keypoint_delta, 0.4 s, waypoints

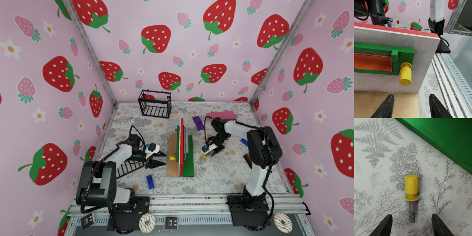R 209 841 399, -34 92 -22, -56 -1 83, 50. L -66 723 299, 97 24 -6, -3 -12 -99, 44. Camera 878, 0 78 62, 100 0 0

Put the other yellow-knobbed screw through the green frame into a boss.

R495521495497501504502501497 L500500500500499495500500504
